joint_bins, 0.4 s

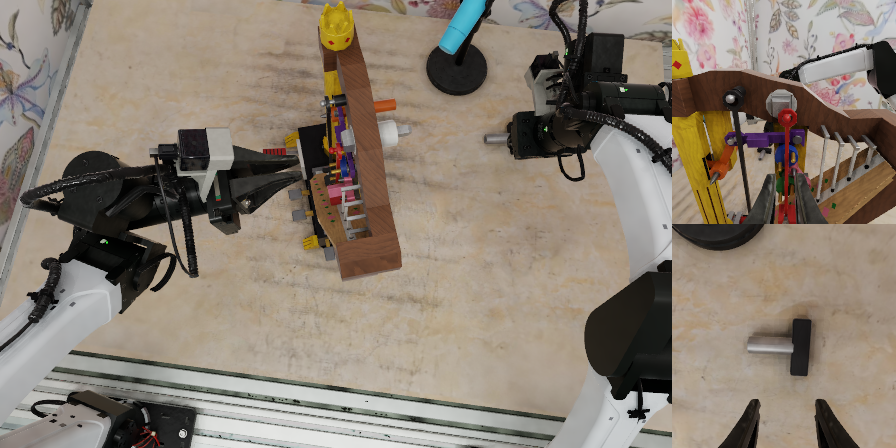R joints 4 132 116 -57 -4 -7, 516 -259 69, 28 8 -96, 20 -98 -3, 39. L joints -13 84 43 47 58 -6, 338 79 286, 33 -94 6, -94 -33 0, 14. Camera 159 1 764, 25 4 -97, 13 -99 -1

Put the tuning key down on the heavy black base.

128 127 125 130 128 128 110 128 128 128 128 128 128 37
